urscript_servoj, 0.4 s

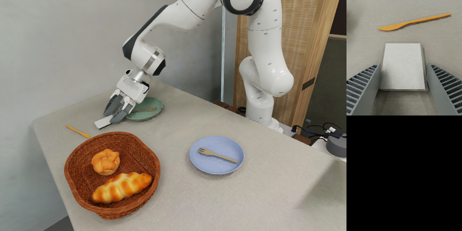R joints -22 7 -24 -129 94 144 -75, 531 -402 19, 82 -4 -57, -4 -100 0, 72. Camera 745 412 514, -47 -69 -56, -78 62 -11
servoj([-0.3869, 0.1304, -0.4126, -2.2429, 1.6429, 2.5123, -1.3156])
rq_move(45)

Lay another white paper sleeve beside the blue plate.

servoj([-0.3814, 0.0716, -0.4127, -2.2474, 1.5579, 2.5329, -1.2310])
rq_move(57)
